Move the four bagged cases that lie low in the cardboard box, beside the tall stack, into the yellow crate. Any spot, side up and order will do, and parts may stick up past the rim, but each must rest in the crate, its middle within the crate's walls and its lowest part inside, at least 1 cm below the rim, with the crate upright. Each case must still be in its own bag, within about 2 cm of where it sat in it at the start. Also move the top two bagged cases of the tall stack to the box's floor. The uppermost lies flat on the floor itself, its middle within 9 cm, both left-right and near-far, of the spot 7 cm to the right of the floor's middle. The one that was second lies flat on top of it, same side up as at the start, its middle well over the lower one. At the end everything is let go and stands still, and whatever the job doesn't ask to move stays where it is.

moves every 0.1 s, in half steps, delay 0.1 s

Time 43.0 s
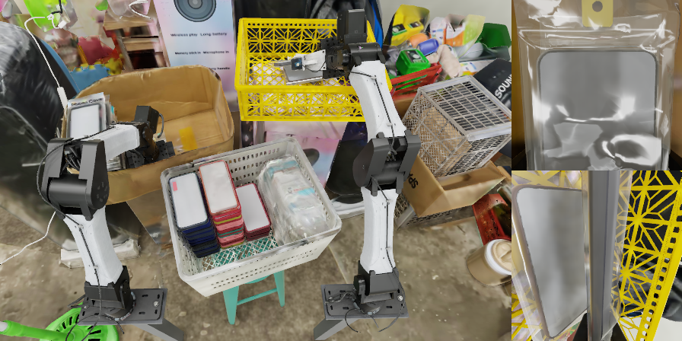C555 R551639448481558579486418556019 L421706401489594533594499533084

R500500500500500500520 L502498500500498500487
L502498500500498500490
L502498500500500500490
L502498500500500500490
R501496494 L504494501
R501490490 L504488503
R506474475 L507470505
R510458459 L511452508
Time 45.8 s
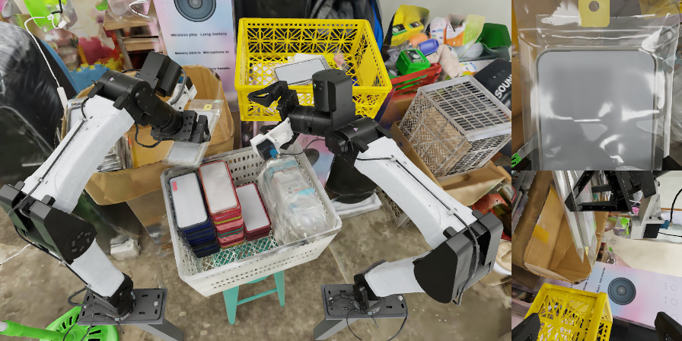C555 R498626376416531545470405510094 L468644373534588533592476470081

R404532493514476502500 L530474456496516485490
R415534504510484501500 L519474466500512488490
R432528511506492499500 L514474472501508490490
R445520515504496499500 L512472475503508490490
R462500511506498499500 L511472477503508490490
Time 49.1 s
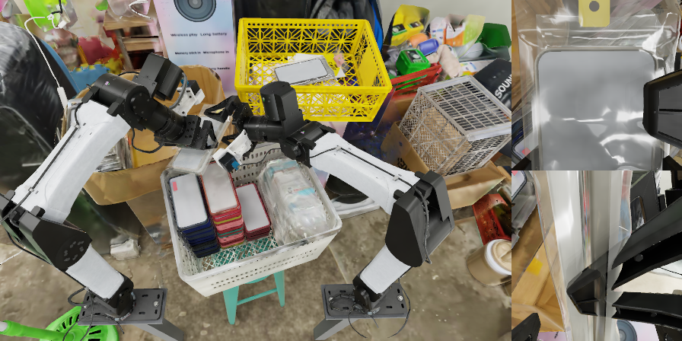C555 R478637379413533536467406505076 L472641367542586530588469465081

R503496496502498500460
R503496496502500500460
R503496496502500500469
R501492496502498502488
R499492496502498502490
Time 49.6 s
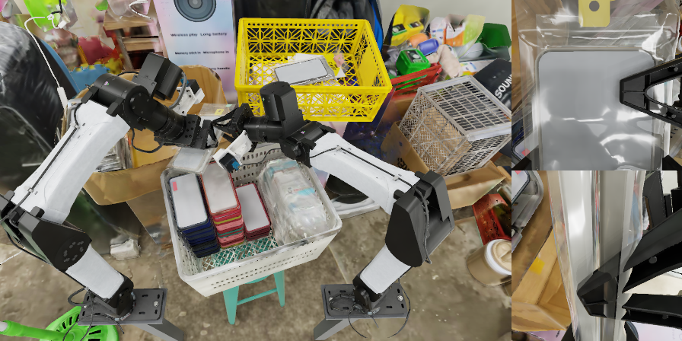C555 R479637379413534536466406506026 L472640367542585530588469465081

R499490496502498502490
R501490496502498502490
R499490496 L500502500498500500514
R499490496 L500502500498500500513
R499490496 L500502500498500502510
R501490496
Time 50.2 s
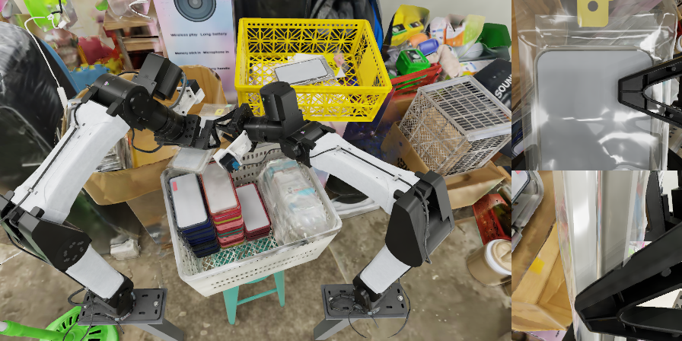C555 R479637379413534536466406505026 L472640367543585530588468464093

R501490496
R499492496
R505494495 L496498501
R507498493 L493492503
R524500485 L481482507499494504500
R542502478 L468476510501490504500
R566484463500500502490 L445480516503478510500
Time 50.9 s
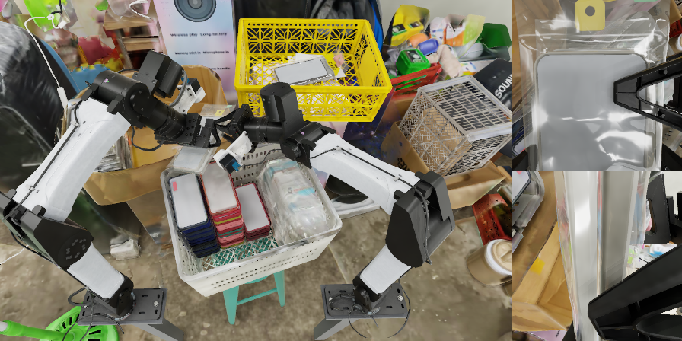C555 R480639378413535536465406506025 L472638367543585530588469464093

R583458459501502504490 L419488527504468517500
R588424464497508506490 L396496538503456521500
R587410472493512505490 L381500542505448525500
R579398495487518506490 L365506540505448525500
R579384515485524508490 L356506536507448525500
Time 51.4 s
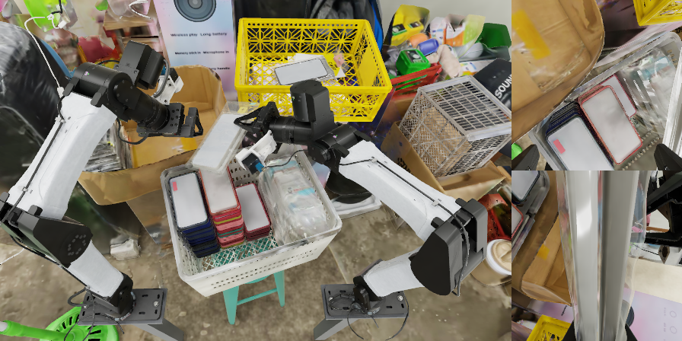C555 R494628375416533542467406508025 L459637373530587539595476480093

R585410542483532506490 L344500533509452523500
R593446560480538501490 L336496529511456522500
R597490584476544497490 L337488527513462520500
R597516603475548494490 L339486528515468520500
R601524611477552495490 L343486528515470520500
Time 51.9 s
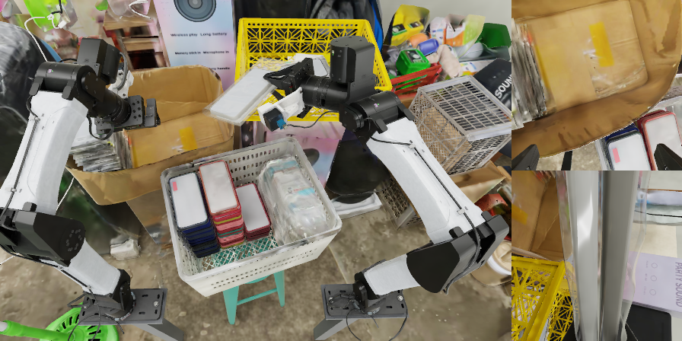C555 R513608388427530562475405517025 L427638381506588547599488510093

R603516614480552495490 L342488530513472520500
R605504612484554496490 L350492533513474520500
R606496610486552496490 L358500536510476518500
R604506610486550496490 L380514546506482515500
R601520611484548496490 L400524551502486512500
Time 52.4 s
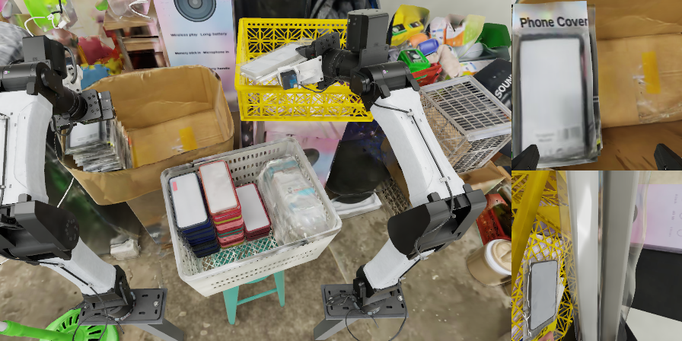C555 R533606412452536580480407530025 L399639386491585551596495527093

R589550614482542496490 L426526550501492508500
R579570614480534497490 L441524548501496506500
R564590608478526497490 L457514536503496505500
R554594603478522497490 L464508527503498505500
R543592585478518497490 L475496517505498505500
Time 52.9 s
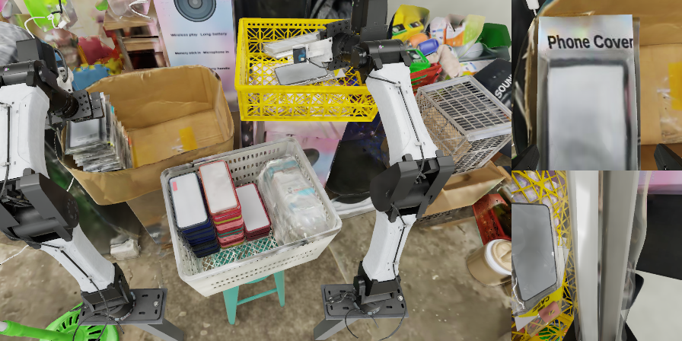C555 R546617435470545584484411542025 L391646393488587548596498529093

R534590572480518497490 L480492511506496503500
R527580550480516497490 L483490508506496503500
R525572538482516497490 L483490508506496503500
R521554525486514498490 L483490506504496503500
R518542517488512500490 L483492506504496503500
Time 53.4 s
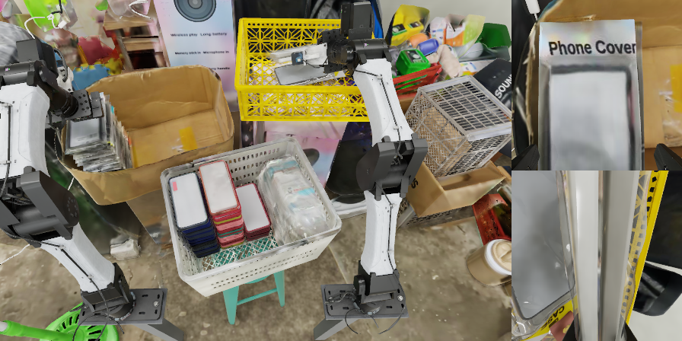C555 R549632446478553582484415551025 L390646394488586549596498528093

R515528510492508501490 L483492504504496503500
R513518506494506501490 L483494504
R512518502494506501490 L483494504
R510516501494504501490 L483494504
R510516503494504501490 L483494504504496503500
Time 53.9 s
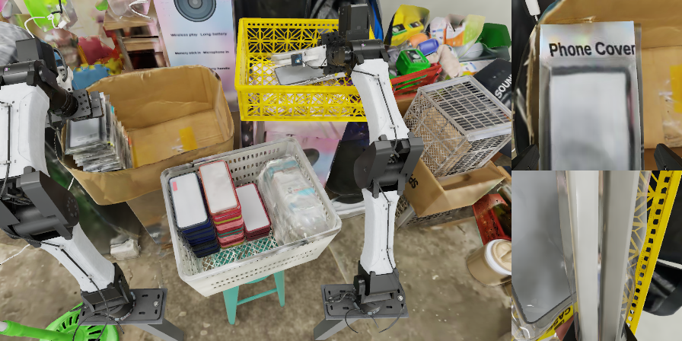C555 R550633447480555581485416553025 L390646394487586549596498528093

R510516503496504501490 L483494504504494503500
R510518503496504501490 L485494504
R510520503494504501490 L488496502
R510518503496504501490 L488496502
R510516503495504503490 L490496503
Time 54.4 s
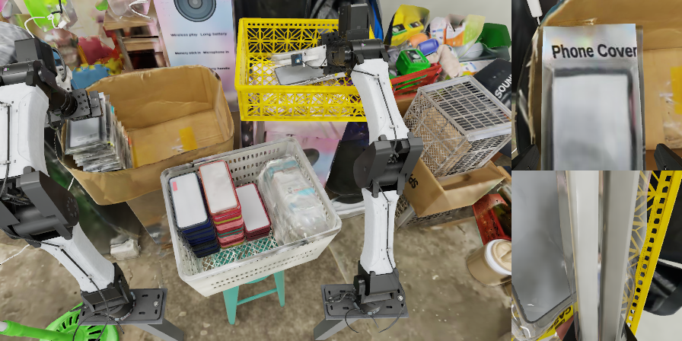C555 R550633447480555581485416553025 L389646395487586550596498528093

R510516503495504503490 L490496503
R510516503495504503490 L488496502
R508516503 L490496503
R508516503 L490496503
R508516503 L490496503
R508514503 L490496503
R506512503 L490496503
R502508502 L490496503
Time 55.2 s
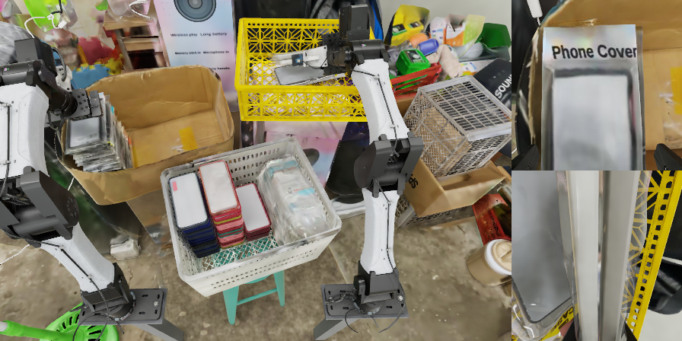C555 R551634447481556581487417554025 L389645395487586550596498528093

R500508502 L492496501
R498506502 L492498501
R498506502 L494500501
R498506502 L494500499
R498506502 L494500499
R498506502 L494500499
R498504502 L494500499
R498504502 L492504497
R498504502 L493508495498494500500
R498504502 L493508495
R498504502 L495508495
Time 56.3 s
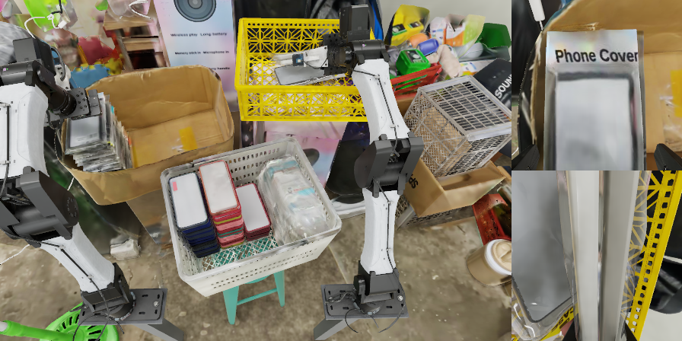C555 R552634447481556581487417554025 L389645395486585551596498529093

R498504502 L495508495
R498504500 L495508495
L495508495
L495508495
L495508495
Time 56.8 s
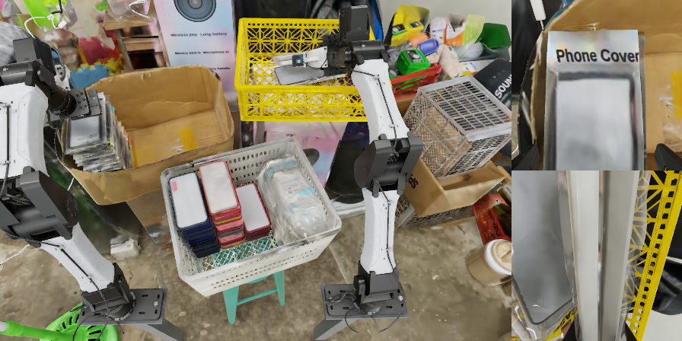C555 R551635447481556580487417555025 L389645395486585551595498530093

L495508495
L495508495
R500494500 L499508496
R500494500 L501508496
R500494500 L501508496
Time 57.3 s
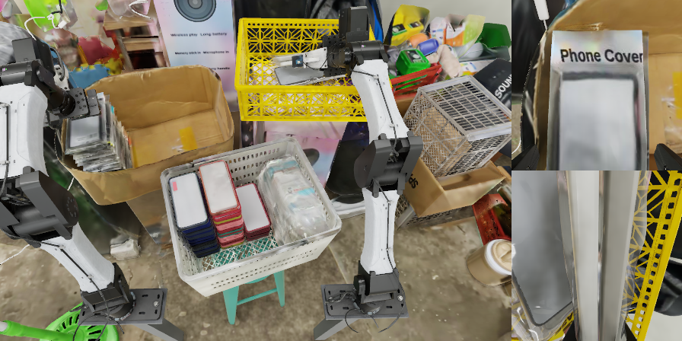C555 R551636447481557580487418555025 L388645395485585550595498531093

R498492500 L501508496
R500492500 L501508496
R500492500 L501508496
R500492500 L501508496
R498492500 L502506498
R498492500
R500492500
R500492500
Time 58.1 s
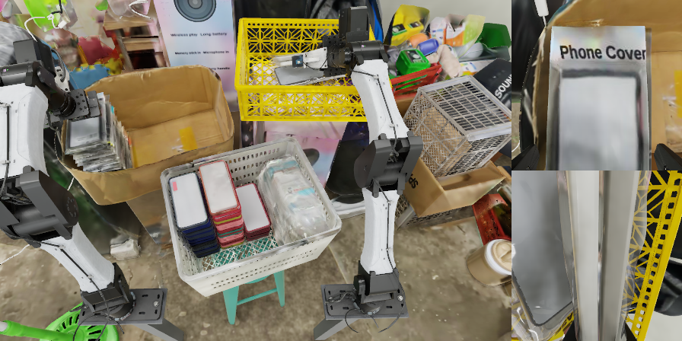C555 R551636447481557580487418555025 L388646394485586549595498531093

R500492500
R498494500
R500492500
R500494500
R500492500
R500492500 L502502500
R498492500 L502504498498502500500
R498492500 L504508499
R500492500 L505512497496502497500
R500492500 L505510497
R500492500 L505510497
R498494500 L505512495496502497500
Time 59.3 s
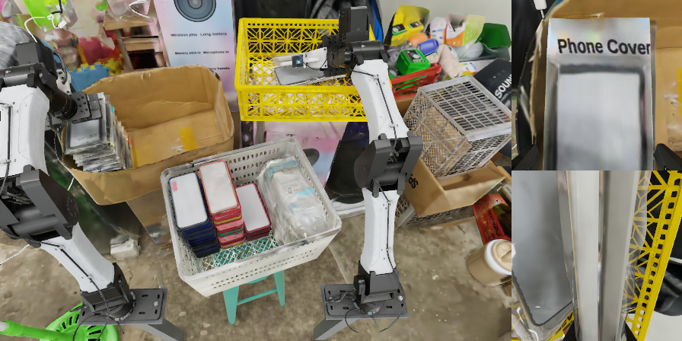C555 R551636447481557580487418555025 L388648394486587547595498531093

R500492500 L505512495
R500492500 L505506497498502498500
R500492500 L505510495496502497500
R498492500 L505508495
R498492500 L505510495496502497500
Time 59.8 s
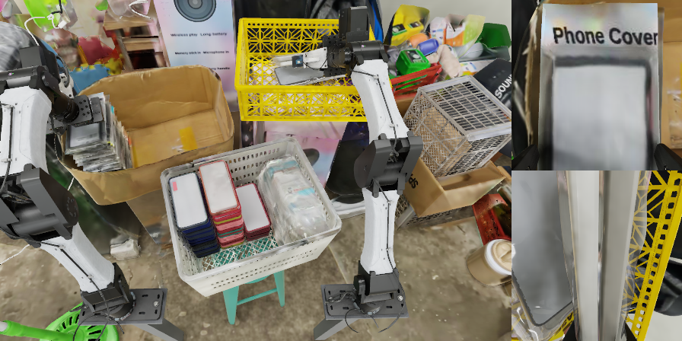C555 R551636447481557580487418555025 L388651393487588545595498531093

R500494498 L505514493494502497500
L505510495
L505508495
L505506497
L505504497
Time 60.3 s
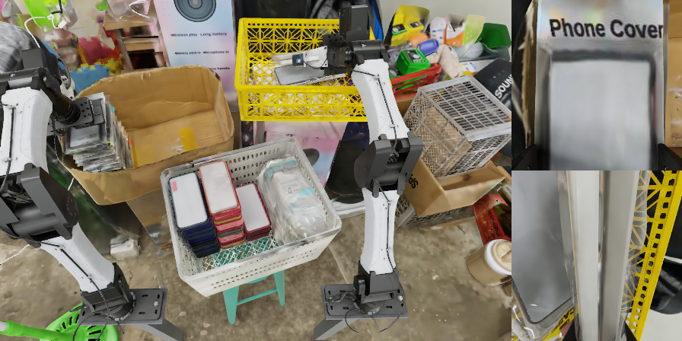C555 R551635447481556581487417554025 L388653392487589543595498531093

L505502497
L505502497
L504502499
L505502497
L505502497
L505502497
L504502499
L504500499
L504500499
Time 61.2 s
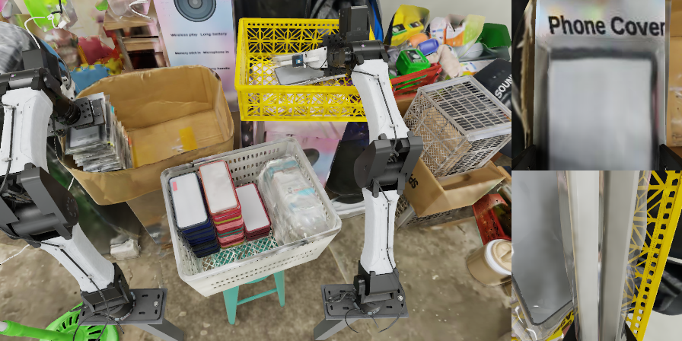C555 R551636447481557580487418555025 L388653392487589543595499531093

L504500499
L504500499
L504500499
L504500499
hold
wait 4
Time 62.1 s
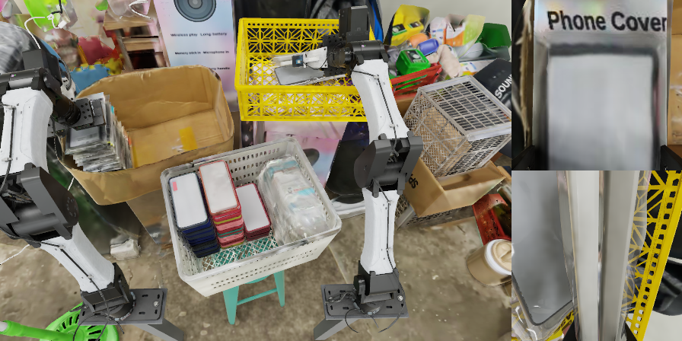C555 R551636447481557580487418555025 L389653392487590542595499531093

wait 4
R500498500500500500526 L500498502502500500485
R500498500500500500526 L500498500502500500485
R500498500500500500518 L500498500502500500490
L500500500500500500491
L500500500500500500491
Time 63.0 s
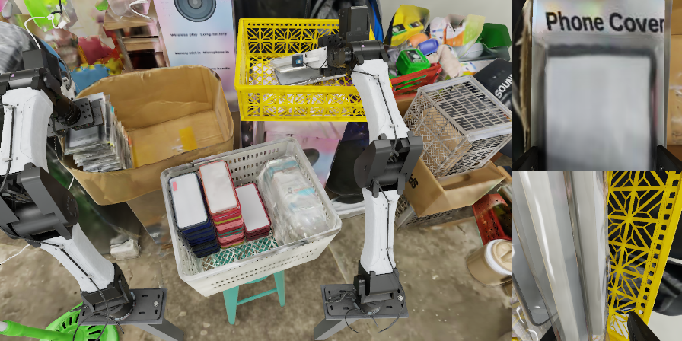C555 R551636447481557580487418555050 L389653392488590542595498531088

hold
R501492496 L500494502502500500490
R501488492 L499488504504500503490
R505476480 L499474510510500503490
R508470469 L498460514514500504490
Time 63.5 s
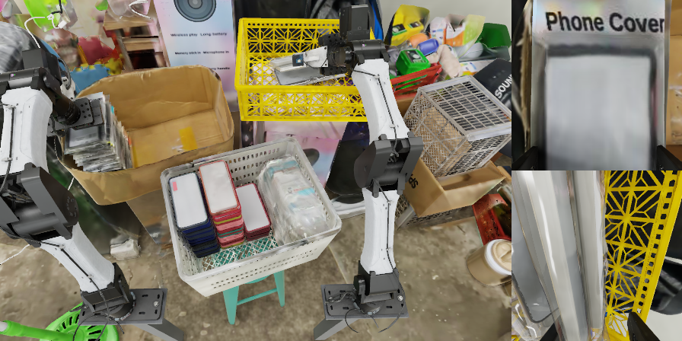C555 R551635447481557580487418555050 L388652392487589543595498531088

R507450452 L518448519514500504490
R509432439504498501500 L537442523513500506490
R496430427506494501500 L577456525508500503490
R483438421506492501500 L604478525
R461446418510488503500 L618508523496496501490
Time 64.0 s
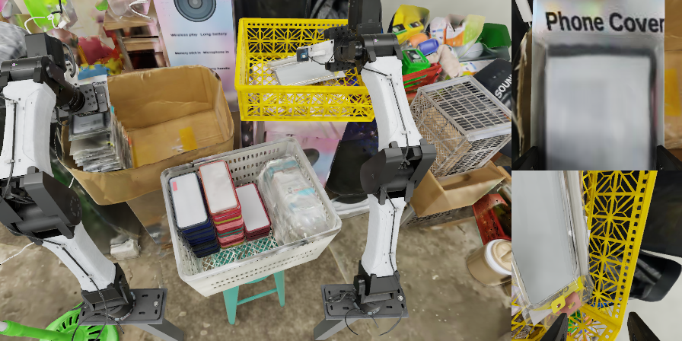C555 R552621435479553582487415551050 L400642398488585551596497526088

R443446417514484504500 L620528525492494501490
R432450426516482504500 L610550526492492501490
R436444436519482507500 L601560530494490501490
R455460459516488504500 L576578533496488501490
R469478477510492503500 L557596536496488501490
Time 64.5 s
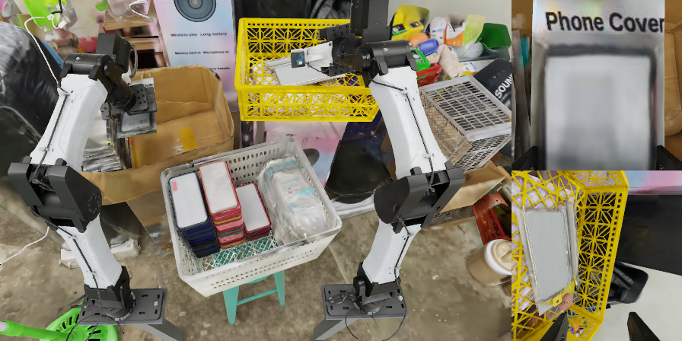C555 R542609419469545584484411542050 L426651403492588546598498522088

R480494495506496503500 L533624539496488501490
R487510504 L520636543500490502490
R491514507 L512642544504490503490
R493508505 L512640546508492503490
R493504503 L510632544510494501490
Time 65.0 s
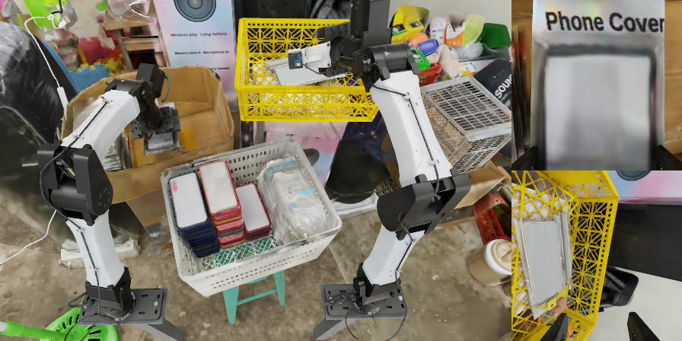C555 R541608418467543584484410540050 L432677406491592538597499525088

R493506503 L506628541512496502490
R493506503 L501608535514496502490
R493506503 L500590530514496502490
R493506503 L500560526514496502490
R493506503 L499542522512496502490
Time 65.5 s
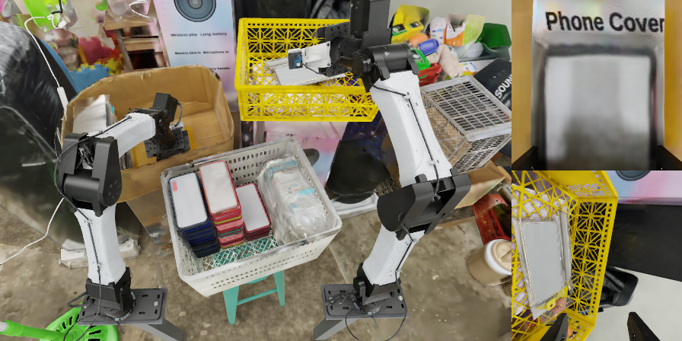C555 R541608418467543584484409539050 L433702410491592539597499525088

R493506503 L498528514510496503490
R493506503 L497522508506496503490
R493506503 L496518501503496505490
R496502501 L494516497501496504490
L493514493501496504514
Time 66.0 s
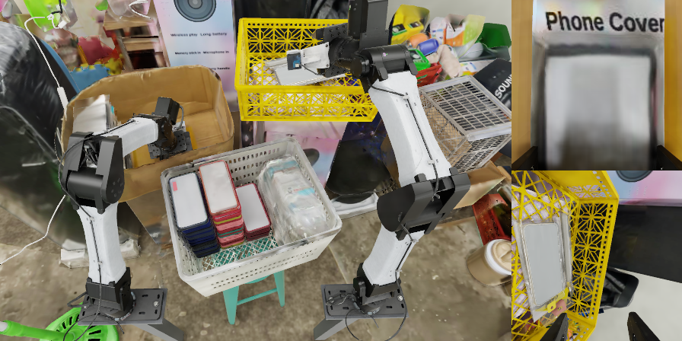C555 R540609418467543584484409539050 L434704413492590542597497525088

L493514493499496504507
L493514491499496504506
L493512493499496504500
L493512493499496504500
L493512491499496504500
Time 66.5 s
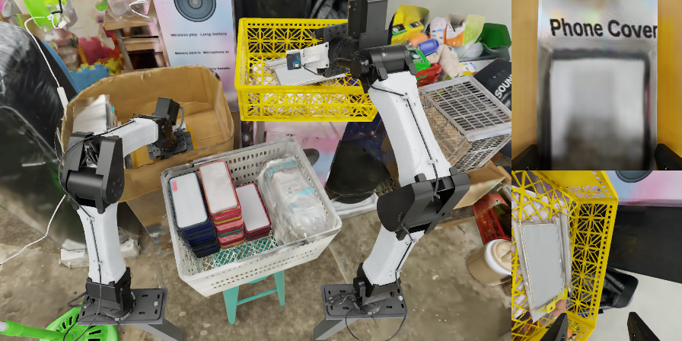C555 R540609418467542584484409539050 L434704413492590543597497525093

L493506491499496504500
L493498491499496504500
L493474489499496504500
L494448487499496504500
L492406485499496504500
L492364487503496505500
L491332479506496503500
L486322468505496505500
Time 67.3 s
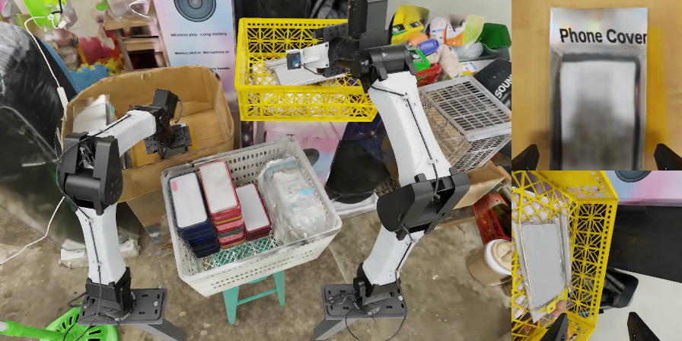C555 R540609418467542584485409539050 L434691413492590542597497525093

L475332450501496504500
L464346438499496506500
L448360424497496508500
L437364418499496508500
L415372415501496508500
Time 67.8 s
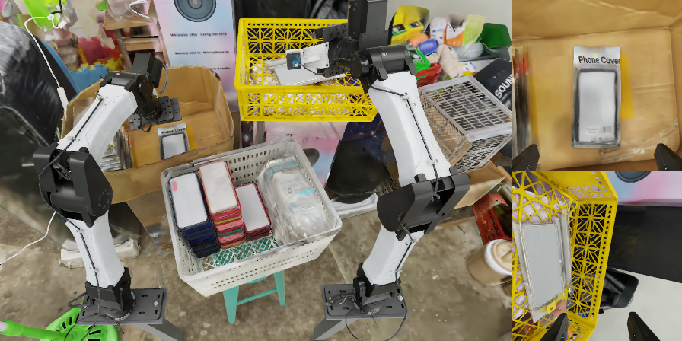C555 R540609418467542584485409539050 L431660407492588547597496525093

L405380416503496508500
L388410418505498509500
L380434422507502507500
L378466432505504507500
L384486447503506505500
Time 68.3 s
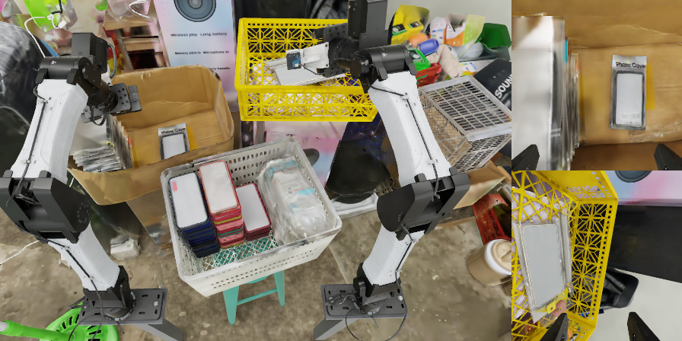C555 R540609418467542584485409539050 L407642394486585551595498530093

L410510477502508502500
L431524504500510502500
L454534522500510500500
L467540536498510500500
L475540535496506499500
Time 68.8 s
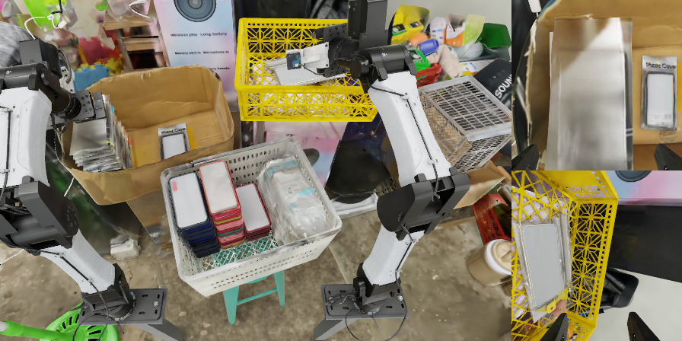C555 R540609418467542584485409539050 L392645392486586550596499528093

L482532528
L488510516
L490494511506502501500
L491490507508500501500
L491490505506500501500
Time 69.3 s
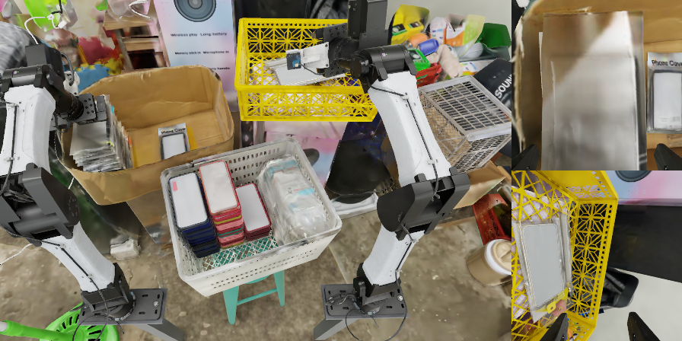C555 R540609418467542584485409539050 L391650395488588547596499526093

L491492505506500501500
L493492503
L493492503
L493492503
L492492503
L493492503
L493494503
L496494501
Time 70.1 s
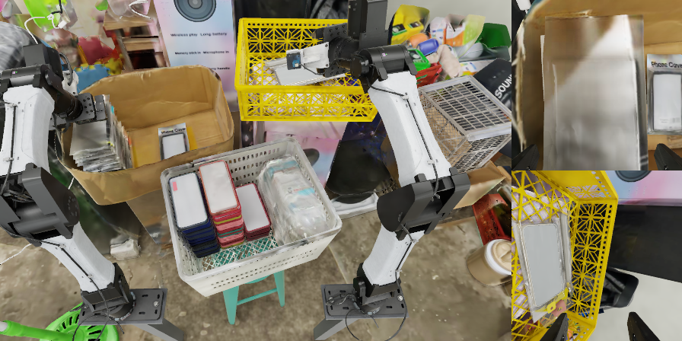C555 R540609418467542584485409539050 L390650395488587548596498526093

L496494501
L496494501
L496494501
L496494501
L496494501
L496494501
L496494501
L498496500
L498496500
hold
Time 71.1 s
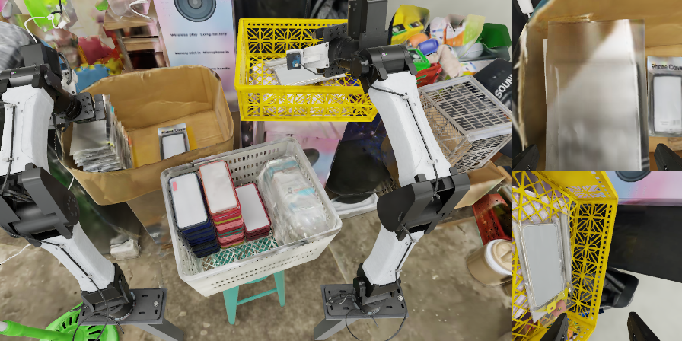C555 R540609418467542584485409539050 L390650396488587549596498526093

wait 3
L502500498
L505502497
L505508495498500500500
L505514491494500499500
L505512491
L506518489494500499500
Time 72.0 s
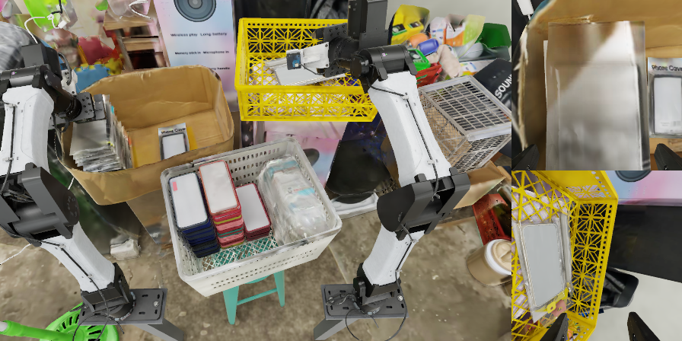C555 R540609418467542584485409539050 L390650396488586549596498526093

L506522487492500499500
L506522487492500499500
L506518489494500499500
L506520487492500499500
L506520487492500499500
L506518487492500499500
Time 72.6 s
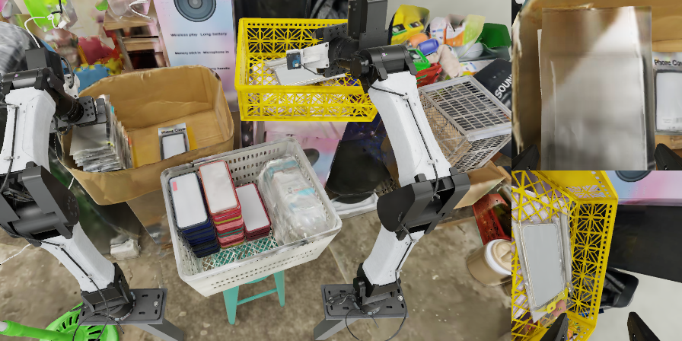C555 R540609418467542584485409539050 L390653395489588546596498526093

L508524485492500499500
L508522485492500499500
L506518487494500499500
L505506493
L505504493
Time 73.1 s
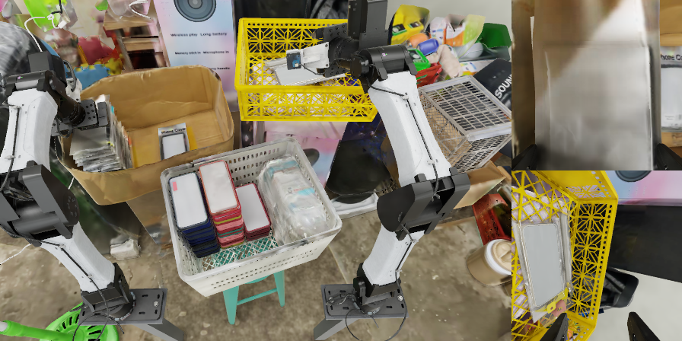C555 R540609418467542584485409539050 L390656394490589544596498526093

L505504493
L505504493
L505504493
L505502493
L503498494
L503496496
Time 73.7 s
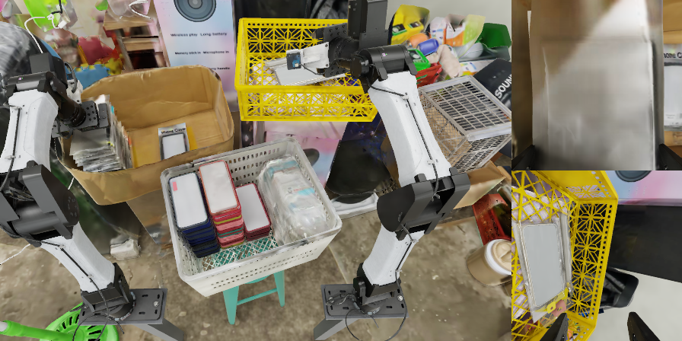C555 R540609418467542584485409539050 L390656394490590543596498526093

hold
hold
hold
hold
L500502498498500500484
L500502498498500500484
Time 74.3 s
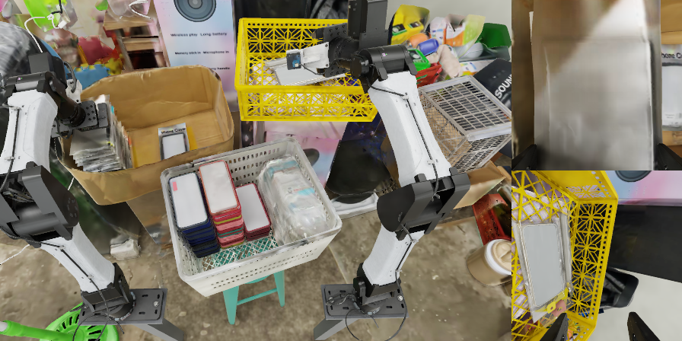C555 R540609418467542584485409539050 L390656394490589544596498526088

L500502498498500500490
L500500498498500500490
L500502498498500500490
L500496500
L500492502502500500490
L499476508506500501490
L498462512510500503490
L515448520514500504490
L533440527514500504490
L569448528510498503490
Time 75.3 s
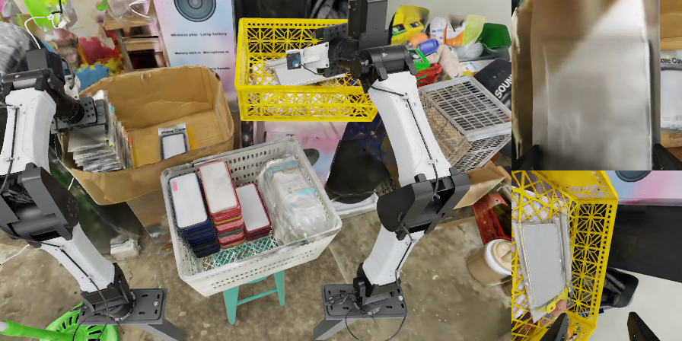C555 R540609418467542584485409539050 L392651396489587548597498525088

L595458528506496503490
L615486528498494500490
L623508529494490499490
L612538534490488499490
L602560535490486501490
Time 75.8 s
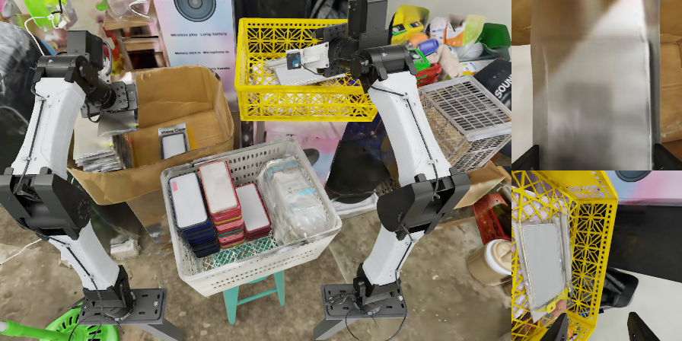C555 R540609418467542584485409539050 L415644401491585552598498521088

L577584539490488501490
L558594547492488501490
L535618555494492501490
L522638562494494501490
L514652559496496501490
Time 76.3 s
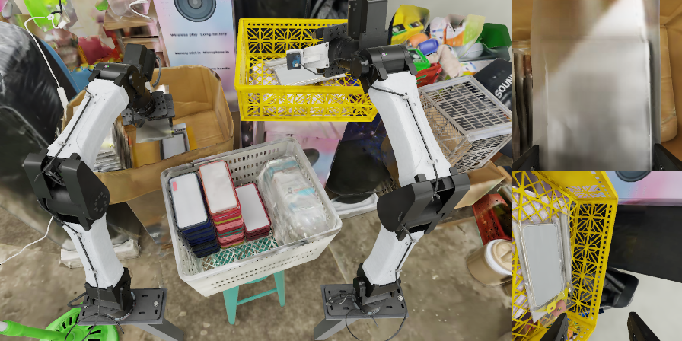C555 R540609418467542584485409539050 L432663406491589544597498523088

L512652558
L511644552
L509632548508498501490
L508610542508498501490
L507594537510498501490
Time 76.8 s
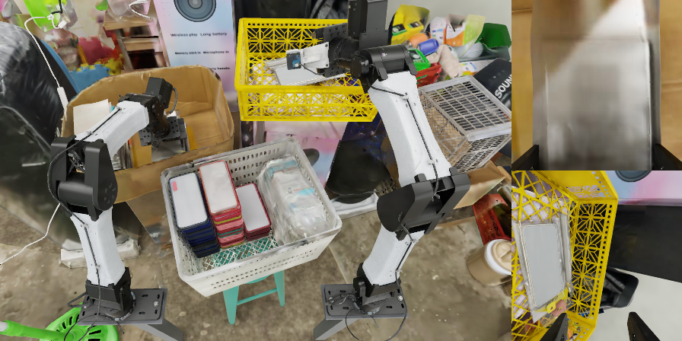C555 R540609418467542584485409539050 L433690411491591541597500523088

L506570531508498501490
L503558523506498501490
L501542518
L500538512
L501532508
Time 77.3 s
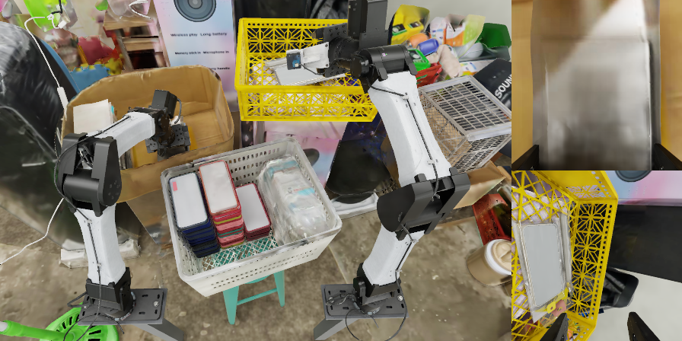C555 R540609418467542584485409539050 L434697414491589545597498523088

L499532504
L500532502497498504514
L498532500495498503507
L498532500495498503506
L498530500495498503500
